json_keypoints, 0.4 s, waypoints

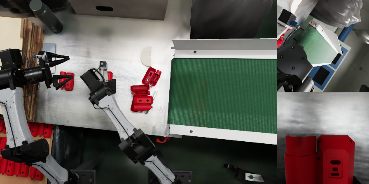R 461 85 32, 37 5 -93, -3 -100 -7, 70. L 474 183 288, 29 -91 -31, 55 -11 83, 94. Camera 286 -92 1083, 12 1 -99, 0 -100 -1
{"right": {"points": [416.5, 78.6, 143.2, 462.1, 129.7, 35.0, 459.5, 40.4, 28.8]}, "left": {"points": [439.0, 291.6, 325.4, 504.8, 176.7, 335.4, 442.3, 189.1, 241.0]}}

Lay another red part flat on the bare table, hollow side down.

{"right": {"points": [414.5, 77.0, 130.8, 457.3, 121.1, 20.4, 454.1, 42.7, 15.9]}, "left": {"points": [439.1, 291.7, 325.2, 505.0, 176.7, 335.8, 442.1, 189.0, 240.8]}}
